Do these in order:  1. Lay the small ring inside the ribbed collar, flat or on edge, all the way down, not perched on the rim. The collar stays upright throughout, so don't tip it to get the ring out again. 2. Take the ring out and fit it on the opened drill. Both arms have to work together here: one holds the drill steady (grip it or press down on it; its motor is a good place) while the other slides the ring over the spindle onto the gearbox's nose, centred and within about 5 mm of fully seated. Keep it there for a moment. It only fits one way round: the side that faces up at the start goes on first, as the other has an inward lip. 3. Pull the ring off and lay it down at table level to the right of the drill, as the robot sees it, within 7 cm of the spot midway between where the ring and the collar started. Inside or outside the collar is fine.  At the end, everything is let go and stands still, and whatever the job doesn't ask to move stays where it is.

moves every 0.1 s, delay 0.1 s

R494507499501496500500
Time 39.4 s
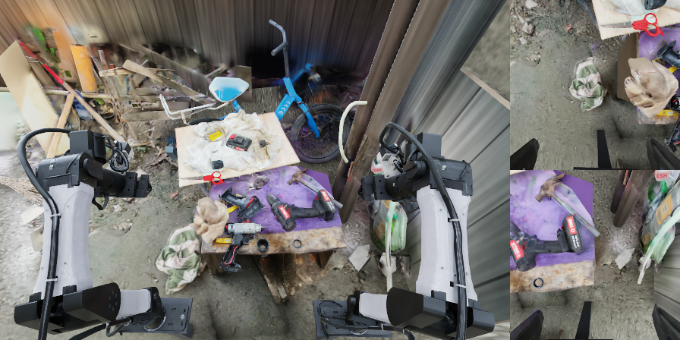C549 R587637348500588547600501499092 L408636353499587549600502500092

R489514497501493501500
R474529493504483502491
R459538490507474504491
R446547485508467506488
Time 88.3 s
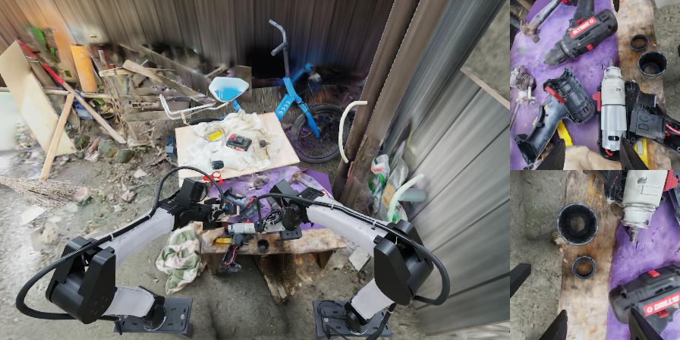C549 R523689344485598514485484598050 L477682355570567527504533406045

R500490500502500502500
R499490500502500502500
R499490500502500503500
R499489501502500503500
R499490501502500502500
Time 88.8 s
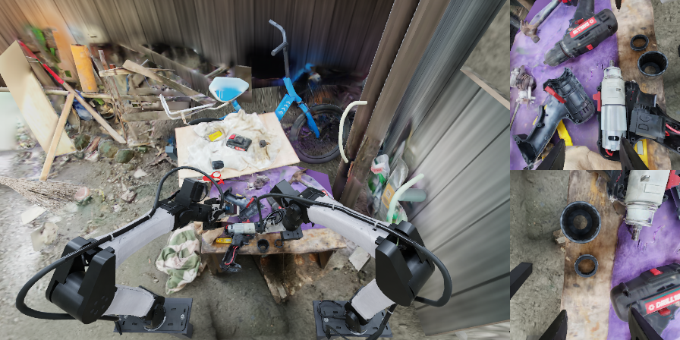C549 R523688343484598514485483597050 L477682355570567527504533406045

R499493501
R498495501
R498496502
R498497502
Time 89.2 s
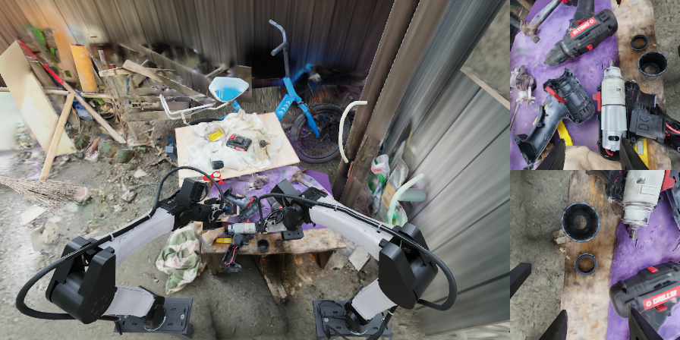C549 R523687343484598515485483597050 L477681355570567527504533406045

R498498501
hold
hold
hold
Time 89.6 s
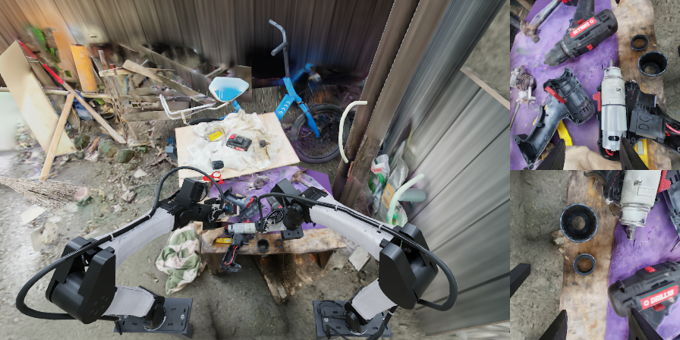C549 R523687344483597515485482597050 L477681355570567527504533406045

hold
hold
hold
hold
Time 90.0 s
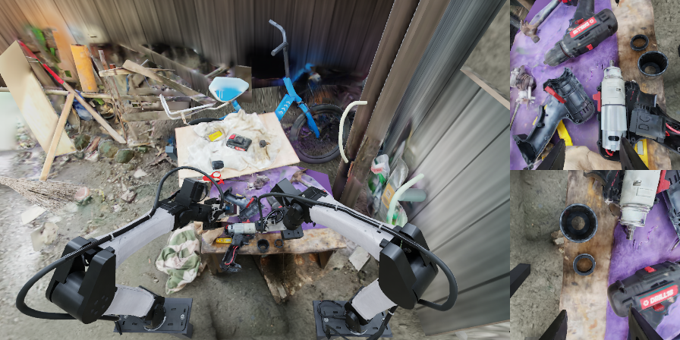C549 R523687344483597515485482597050 L477682355570567527504533406045

hold
hold
hold
hold
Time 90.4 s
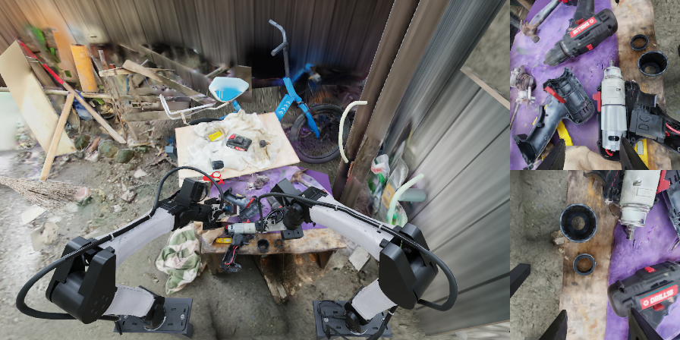C549 R523687344483597515485482597050 L477682355570567527504533406045

hold
hold
hold
hold
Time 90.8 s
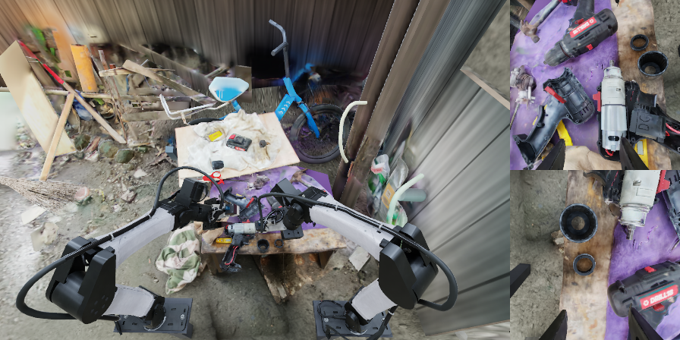C549 R523687344483597515485482597050 L477682355570567527504533406045

done
